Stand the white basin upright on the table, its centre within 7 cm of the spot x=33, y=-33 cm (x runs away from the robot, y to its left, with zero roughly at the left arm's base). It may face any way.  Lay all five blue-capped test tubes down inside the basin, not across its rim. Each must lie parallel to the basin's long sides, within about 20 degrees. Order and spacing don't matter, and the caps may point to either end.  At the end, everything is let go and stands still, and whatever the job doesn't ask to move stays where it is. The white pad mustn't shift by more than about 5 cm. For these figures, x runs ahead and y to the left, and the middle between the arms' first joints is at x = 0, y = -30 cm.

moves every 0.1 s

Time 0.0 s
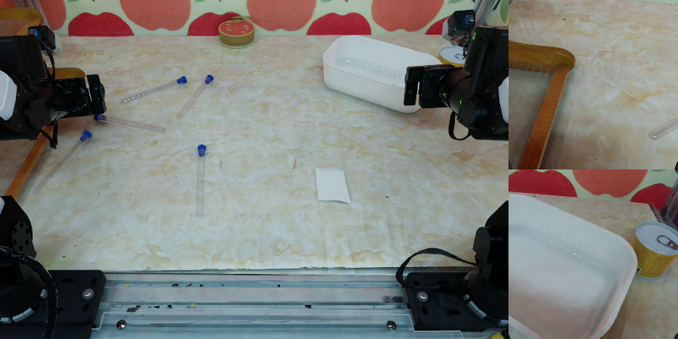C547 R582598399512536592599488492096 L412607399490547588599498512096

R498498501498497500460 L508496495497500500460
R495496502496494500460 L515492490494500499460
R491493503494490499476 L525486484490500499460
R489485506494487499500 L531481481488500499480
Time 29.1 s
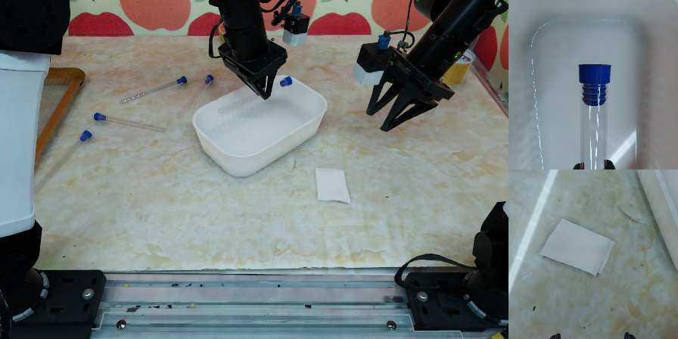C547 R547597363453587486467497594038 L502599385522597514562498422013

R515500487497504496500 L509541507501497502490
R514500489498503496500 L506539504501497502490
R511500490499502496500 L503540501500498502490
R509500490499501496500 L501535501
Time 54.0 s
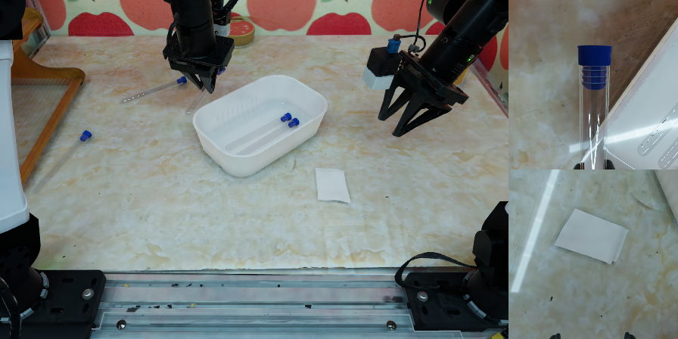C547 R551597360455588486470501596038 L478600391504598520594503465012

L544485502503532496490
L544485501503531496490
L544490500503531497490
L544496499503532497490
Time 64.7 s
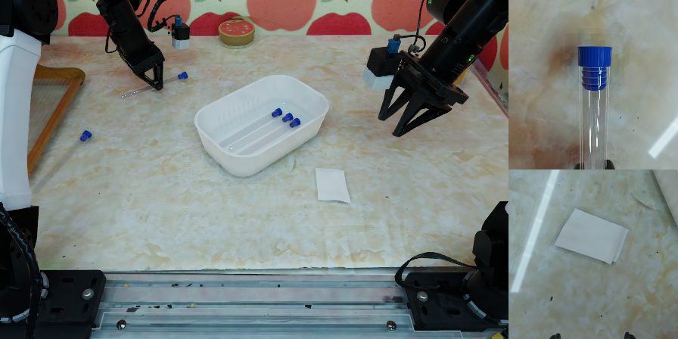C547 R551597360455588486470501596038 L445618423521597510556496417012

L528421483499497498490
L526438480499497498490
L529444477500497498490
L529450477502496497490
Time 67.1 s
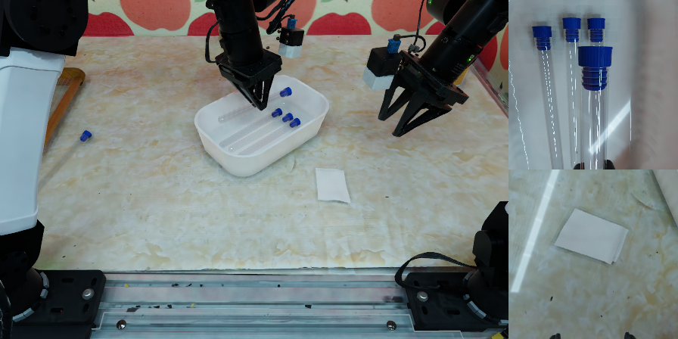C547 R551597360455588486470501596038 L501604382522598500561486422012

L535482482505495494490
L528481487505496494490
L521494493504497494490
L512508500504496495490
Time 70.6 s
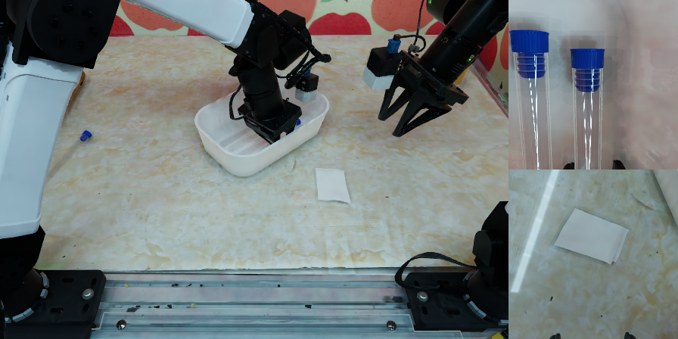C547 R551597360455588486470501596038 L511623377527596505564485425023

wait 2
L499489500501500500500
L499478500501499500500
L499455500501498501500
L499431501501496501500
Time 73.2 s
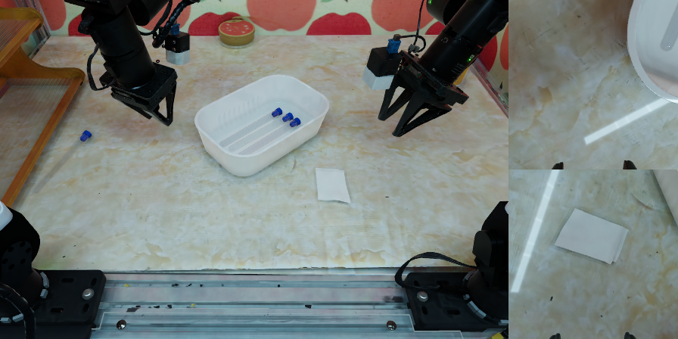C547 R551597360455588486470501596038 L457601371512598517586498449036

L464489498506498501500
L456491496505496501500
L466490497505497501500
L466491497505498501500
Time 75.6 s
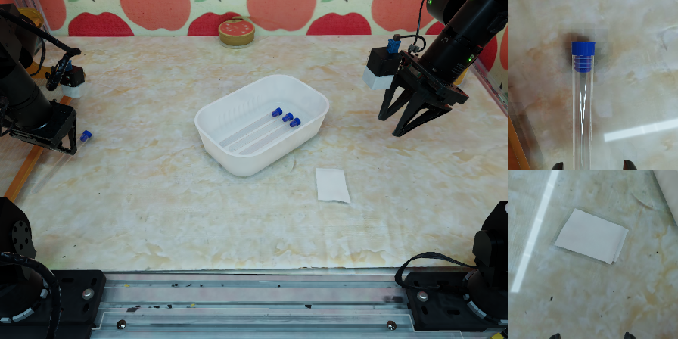C547 R551597360455588486470501596038 L413616368498597524595509471036

L497497502
L497496502
L498495501
L498496500
L498496500
L498496500
L498495501
L498495501
L498495501
L498495501
L498495501
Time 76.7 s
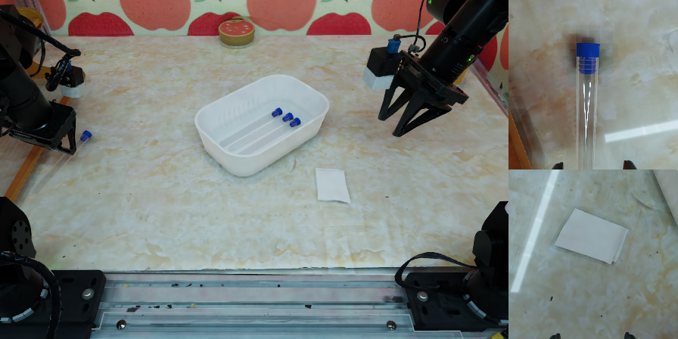C547 R551597360455588486470501596038 L413616368498597524596509472036

L499495501
L500496501
L500496501
L500497500
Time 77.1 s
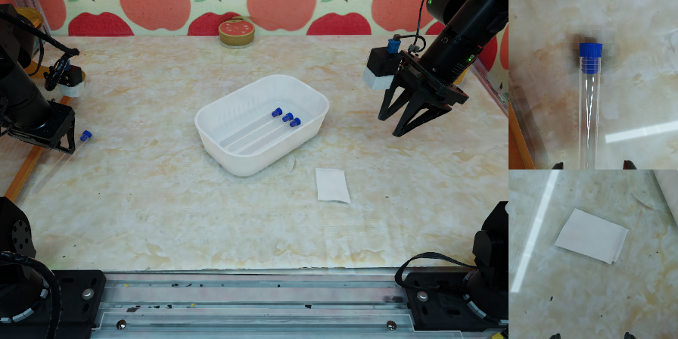C547 R551597360455588486470501596038 L412616368497597524595510472036

L500497500
L500500507502502500500
L499503513502503500500
L498509513501503500500
L498513512
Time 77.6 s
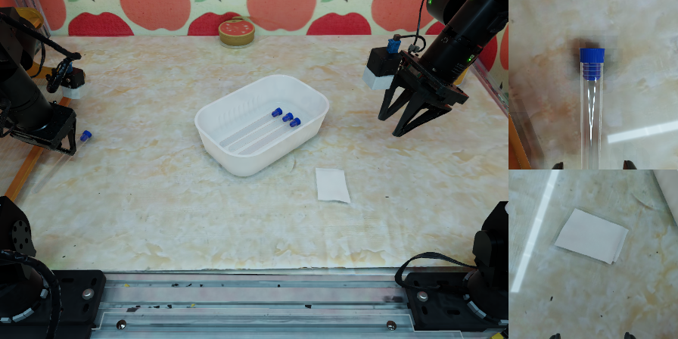C547 R551597360455588486470501596038 L412618369497597524595510470036

L499512511
L500509509503501500500
L500509506
L500511503
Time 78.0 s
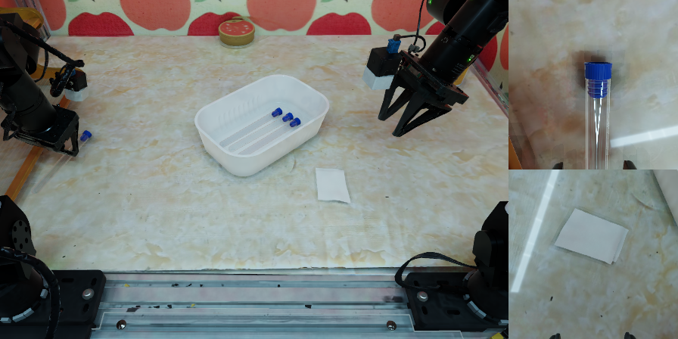C547 R551597360455588486470501596038 L411620371497597526595511470036

L500512502
L500511502
L501509501
L501508502
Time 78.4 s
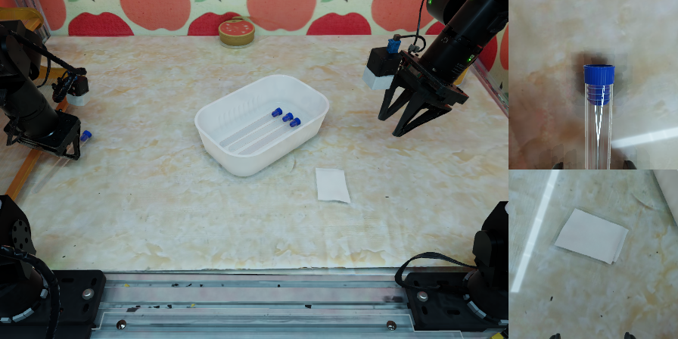C547 R551597360455588486470501596038 L411623372497596526595511470036

L501506501
L501505500
L501504500
L501504500
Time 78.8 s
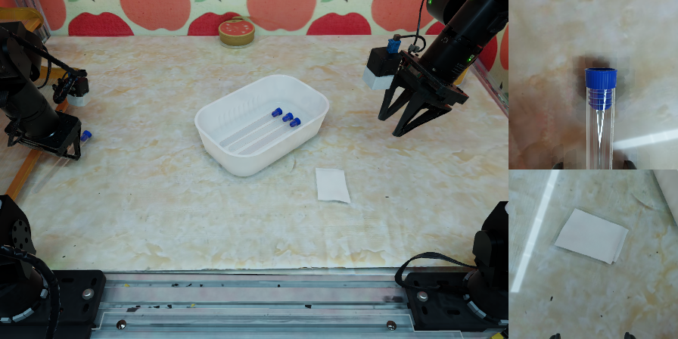C547 R551597360455588486470501596038 L411623372497596527595512470036

L502504499
L502504499
L502504499
L502504499
L502504499
L502504499
L502503499
L502503499
L502503499
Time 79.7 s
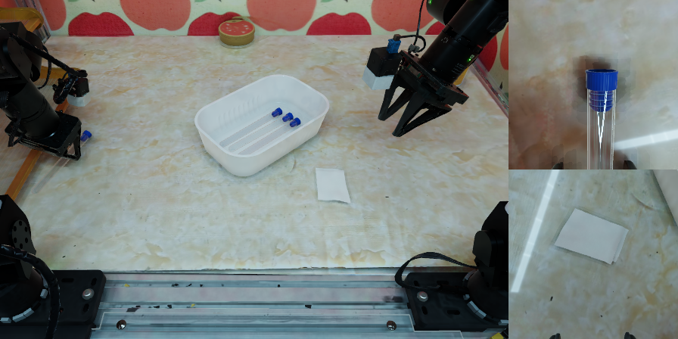C547 R551597360455588486470501596038 L411624372497596527595512470036

L502503498499500499464
L502503498499500499464
L501502499499500499485
L500501498499500500488
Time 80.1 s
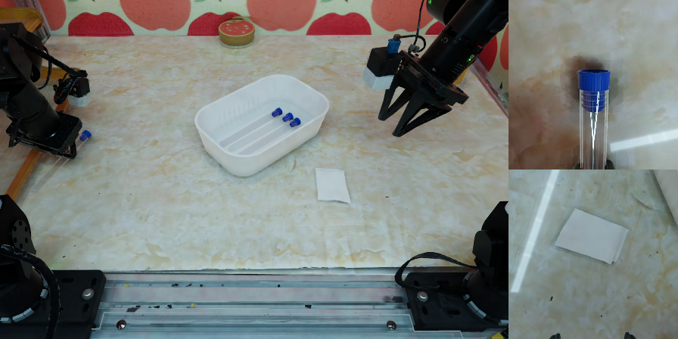C547 R551597360455588486470501596038 L411624372498596527595510469013

L500501498499500500488
L500501498499500500488
L501492498499501500490
L502482498499503500490
L508461498499506501490
L514440501501509501490
L526428507503512501490
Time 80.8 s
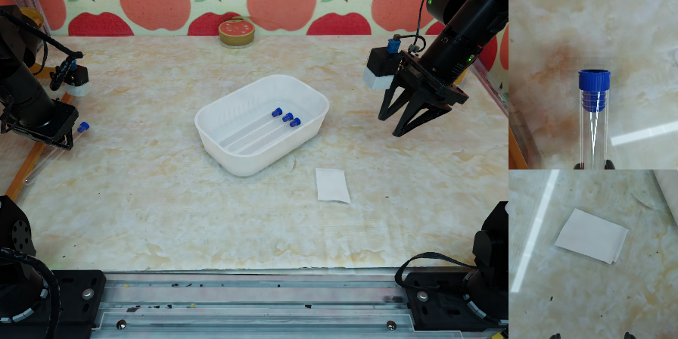C547 R551597360455588486470501596038 L413614373499596526593511465013

L537429507502514501490
L543450502498512501490
L542467499496509501490
L539476499497506502490
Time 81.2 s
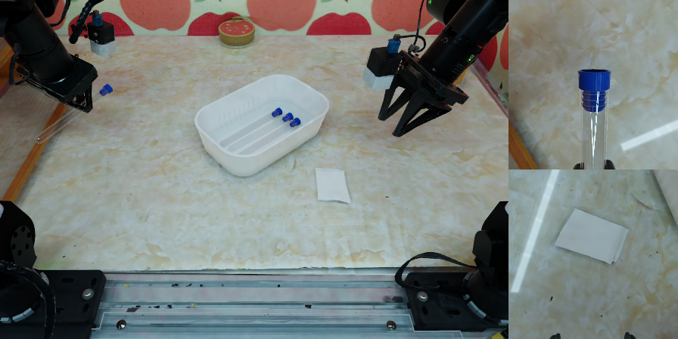C547 R551597360455588486470501596038 L425600377503596529586512451013

L524483500498502502490
L525487505499501502490
L530490508500501501490
L538489513501502501490
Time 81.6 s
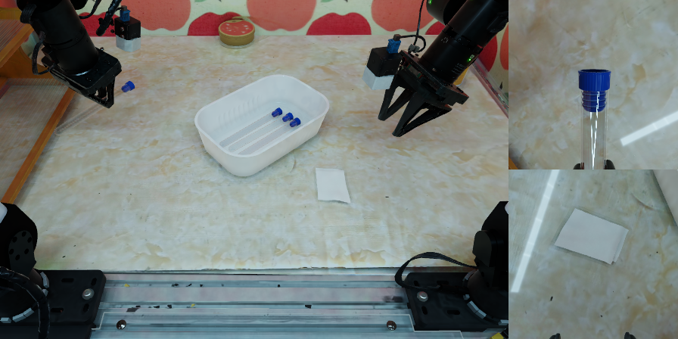C547 R551597360455588486470501596038 L437598378503597525582512444013

L530489511
L529489512503500501490
L531490513503501501490
L538490516503502501490
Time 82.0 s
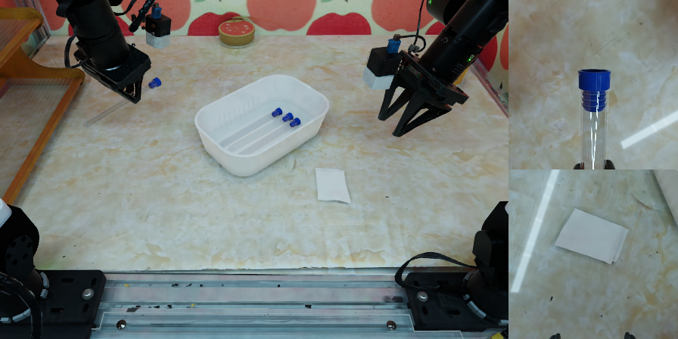C547 R551597360455588486470501596038 L446597380504597525580512441013

L531490513503501501490
L529490513503500501490
L532490514504501501490
L539490516504502501490
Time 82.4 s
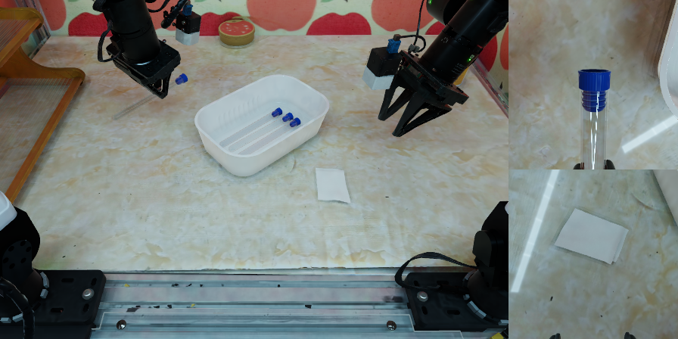C547 R551597360455588486470501596038 L459598384505597525576513436013

L531491512503502500490
L530490512503501500490
L532490513503502500490
L540489516503503501490
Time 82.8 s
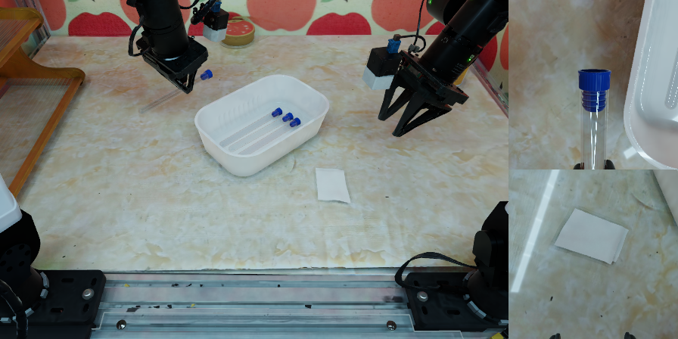C547 R551597360455588486470501596038 L469597388506596526573514433013

L533491510503502501490
L531492509502502501490
L531492510502502501490
L539491515503503501490
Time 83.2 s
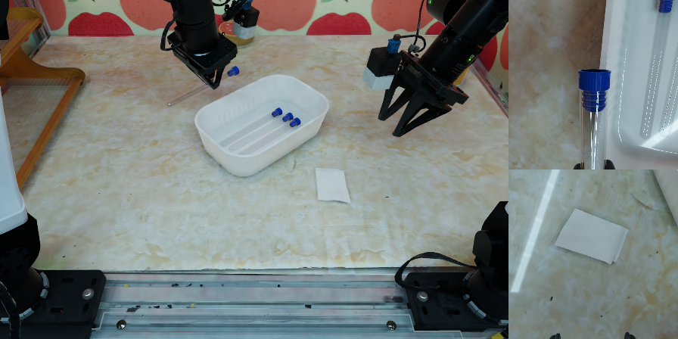C547 R551597360455588486470501596038 L481597391507596526569514429013

L530492511502502501490
L530497507502502501490
L530501508501502501490
L536503512502503501490
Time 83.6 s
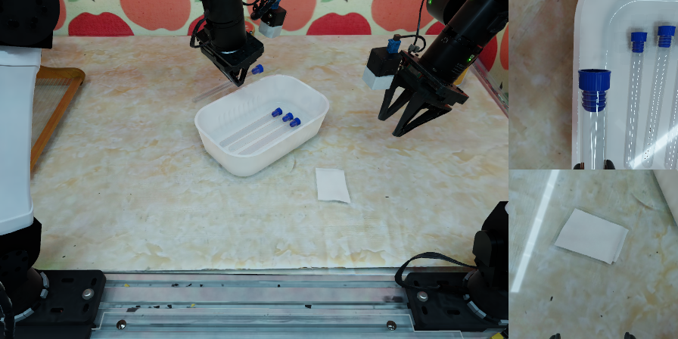C547 R551597360455588486470501596038 L492599395508596526565515426013

L529517511502502501490
L519528505
L509532503
L506524504
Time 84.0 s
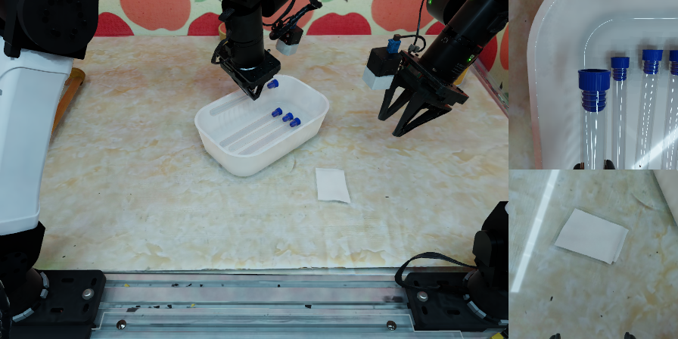C547 R551597360455588486470501596038 L497608395508597524562514423013

L505522506503499500490
L505519507504499499490
L504519505504499499490
L503518504503499500490
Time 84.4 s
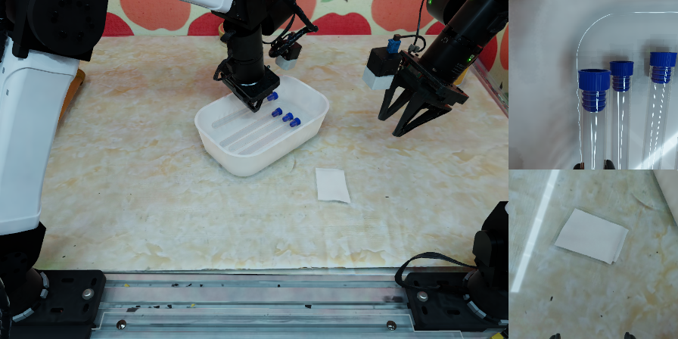C547 R551597360455588486470501596038 L497615395508596525562515423013

L503514504503499500490
L504510505503499500490
L503506504503499500490
L503506504
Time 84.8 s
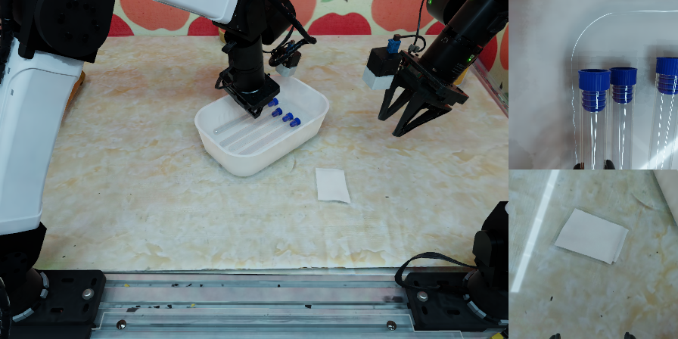C547 R551597360455588486470501596038 L498619396509596526563515423013

L501507502
L501509502
L500510501
L501507502
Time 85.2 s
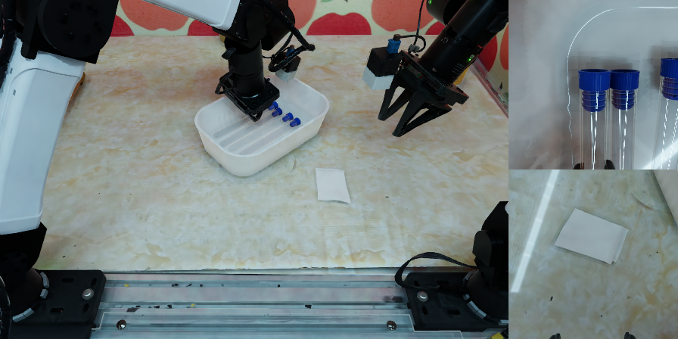C547 R551597360455588486470501596038 L498621396509596526563515423013

L501504502
L501501502
L501500502
hold
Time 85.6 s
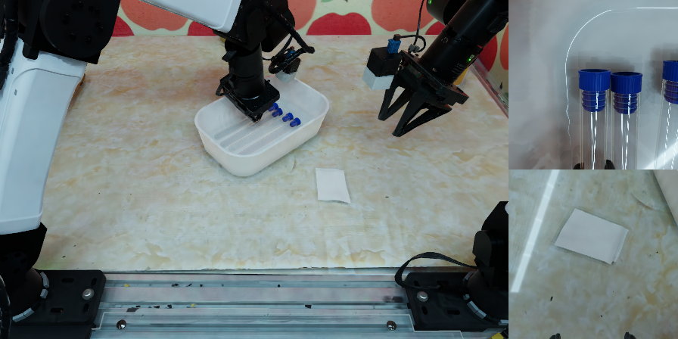C547 R551597360455588486470501596038 L498622396509596526563515424013

hold
L500500501501499501514
L500500501501499501511
L501500501501499501509
hold
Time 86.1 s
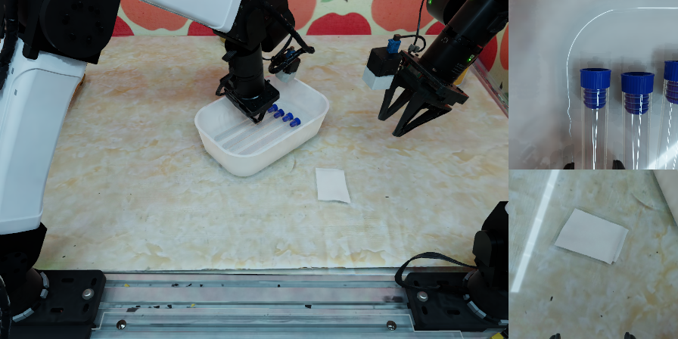C547 R551597360455588486470501596038 L498622397509596527563515424023

hold
hold
L501491501
L501481501
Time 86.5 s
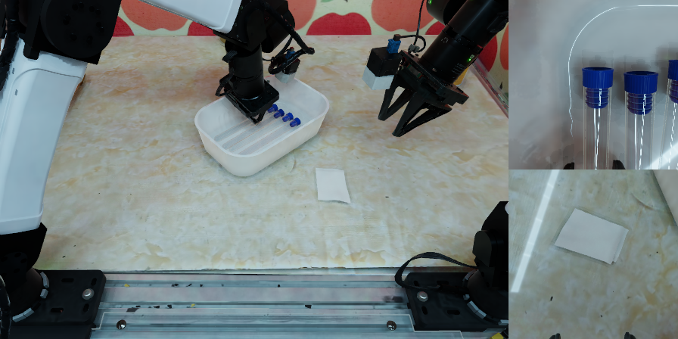C547 R551597360455588486470501596038 L498622397508596527563516424023

L501460501500499499500
L502440502499499498500
L503430502496499495500
L503428499493499492500
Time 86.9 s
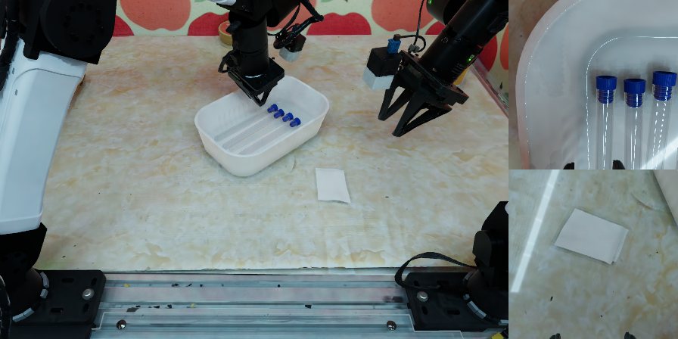C547 R551597360455588486470501596038 L500612398508596527563516424023

L498439496490499492540
L494452493488499492540
L493469490489500495525
L495484488489501497505
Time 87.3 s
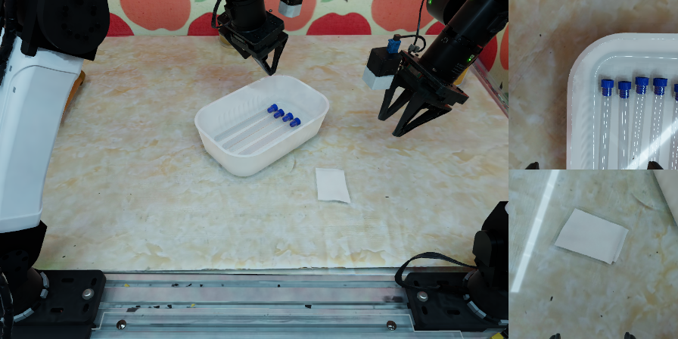C547 R551597360455588486470501596038 L500594401517596523565506424064

L497496488491501499500
L498499491493501499500
L498499494496501499500
L499496497
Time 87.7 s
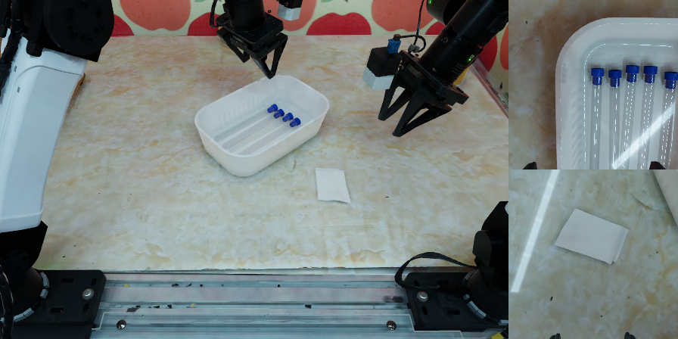C547 R551597360455588486470501596038 L500594398517597516565502424067

L499495498
L499495499
L499495499
L499495499
L499495499
L499495499
L499495499
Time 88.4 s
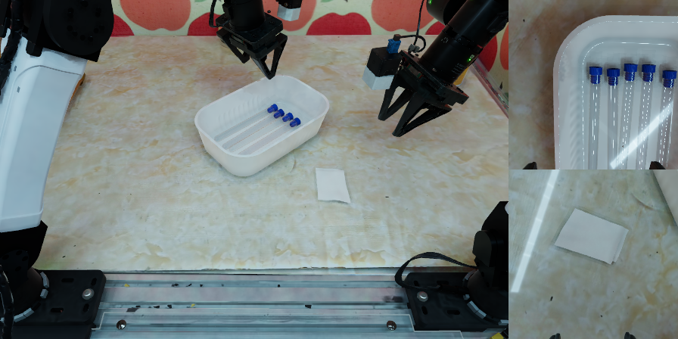C547 R551597360455588486470501596038 L500594398517597515565500424067

L500495500
L500495500
L501496500
L501496500
L501496501
L501496501
L501496501
L500496501
L501496501
L501496501
L500496501
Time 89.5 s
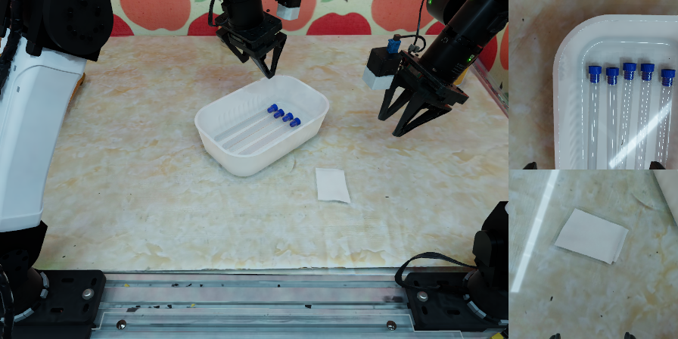C547 R551597360455588486470501596038 L500594398518597515565500424067

L500496500
L500497500
L500497500
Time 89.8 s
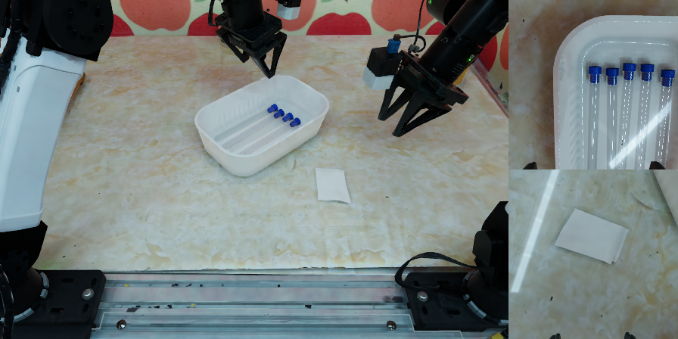C547 R551597360455588486470501596038 L500594398518597515565500424067

done
